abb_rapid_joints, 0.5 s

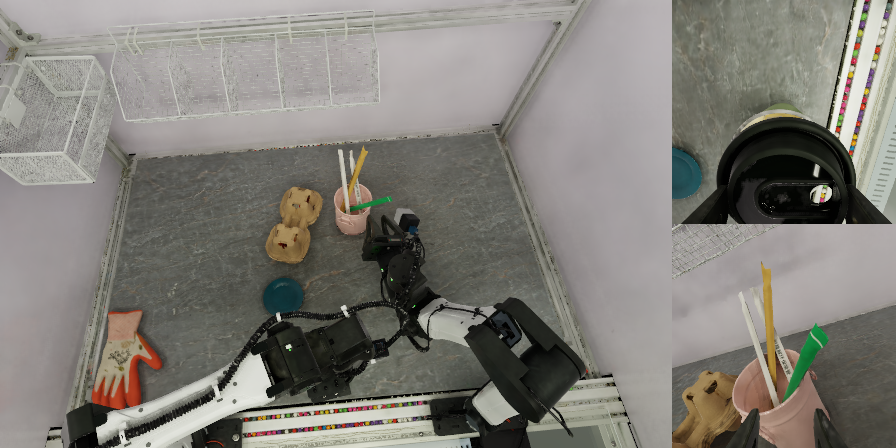R joints 32 99 33 60 24 25, 412 -129 154, 98 13 -11, 8 -92 -39, 35. L joints -68 90 79 -66 2 14, 114 -3 161, 3 -21 -98, -99 -13 -1, 71. Camera 54 -17 895, 43 -2 -90, -9 -100 -2
T_ROB_R: MoveAbsJ [31.7,99.0,32.7,60.2,24.0,25.1], vmax, fine, tool0;
T_ROB_R: g_MoveTo 35.0;
T_ROB_L: MoveAbsJ [-68.4,90.2,79.1,-66.3,2.0,13.9], vmax, fine, tool0;
T_ROB_L: g_MoveTo 71.0;

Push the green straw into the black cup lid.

T_ROB_R: MoveAbsJ [32.1,103.6,33.2,68.5,29.7,27.8], vmax, fine, tool0;
T_ROB_R: g_MoveTo 34.3;
T_ROB_L: MoveAbsJ [-68.4,90.2,78.9,-66.2,2.0,13.9], vmax, fine, tool0;
T_ROB_L: g_MoveTo 67.0;
